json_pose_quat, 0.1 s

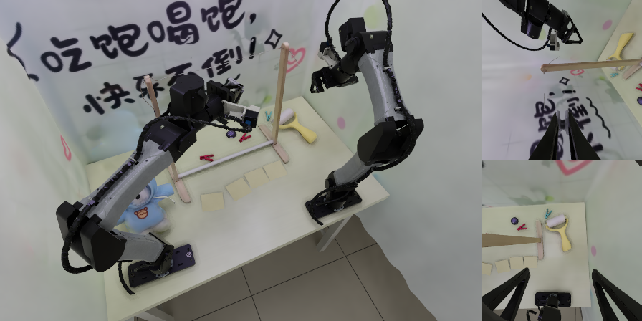R 277 -357 302, 47 0 -88, 0 -100 0, 93. L 236 -35 413, 51 -85 -14, -8 11 -99, 15. Camera -295 157 878, 55 -20 -81, -35 -94 0
{"right": {"position": [0.277, -0.357, 0.302], "rotation": [0.001, -0.970, 0.002, -0.242], "gripper": 0.093}, "left": {"position": [0.236, -0.035, 0.413], "rotation": [0.174, -0.206, 0.725, -0.634], "gripper": 0.015}}

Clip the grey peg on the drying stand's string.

{"left": {"position": [0.231, -0.032, 0.445], "rotation": [0.183, -0.187, 0.691, -0.674], "gripper": 0.010}}
